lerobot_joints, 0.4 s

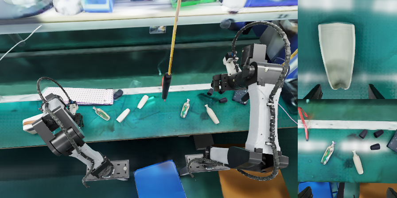R joints -12 77 97 -84 -5 -12, 274 -297 314, 45 -1 -89, 1 -100 1, 93. L joints 37 103 63 -53 0 35, 236 427 38, -4 -2 -100, 3 -100 2, 59. Camera -87 49 895, 47 -3 -88, -7 -100 0
{"right_j1.pos": -12.4, "right_j2.pos": 77.3, "right_j3.pos": 97.1, "right_j4.pos": -83.8, "right_j5.pos": -5.0, "right_j6.pos": -11.8, "right_grip.pos": 100, "left_j1.pos": 36.8, "left_j2.pos": 103.0, "left_j3.pos": 63.4, "left_j4.pos": -53.2, "left_j5.pos": -0.2, "left_j6.pos": 34.7, "left_grip.pos": 63}

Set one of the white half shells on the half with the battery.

{"right_j1.pos": -12.4, "right_j2.pos": 77.3, "right_j3.pos": 97.1, "right_j4.pos": -83.8, "right_j5.pos": -5.0, "right_j6.pos": -11.8, "right_grip.pos": 100, "left_j1.pos": 36.9, "left_j2.pos": 104.5, "left_j3.pos": 61.9, "left_j4.pos": -48.2, "left_j5.pos": -0.4, "left_j6.pos": 35.2, "left_grip.pos": 62}
